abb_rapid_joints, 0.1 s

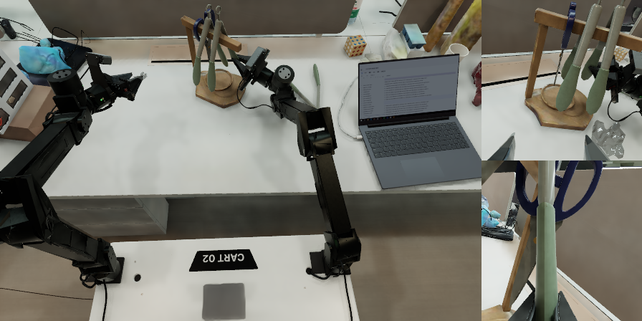R joints 11 158 118 60 -44 -5, 643 -54 140, 54 81 23, 75 -58 30, 15. L joints 4 88 61 11 41 -5, 464 229 244, 77 -60 -23, -54 -79 29, 46. Camera -138 -47 847, 48 -1 -88, -3 -100 0
T_ROB_R: MoveAbsJ [10.9,157.8,118.0,60.0,-43.8,-5.1], vmax, fine, tool0;
T_ROB_R: g_MoveTo 14.9;
T_ROB_L: MoveAbsJ [4.2,87.6,61.4,10.8,40.8,-5.4], vmax, fine, tool0;
T_ROB_L: g_MoveTo 46.0;

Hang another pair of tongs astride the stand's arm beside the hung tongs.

T_ROB_R: MoveAbsJ [10.9,158.7,118.8,60.0,-44.0,-5.5], vmax, fine, tool0;
T_ROB_R: g_MoveTo 0.1;
T_ROB_L: g_MoveTo 45.8;
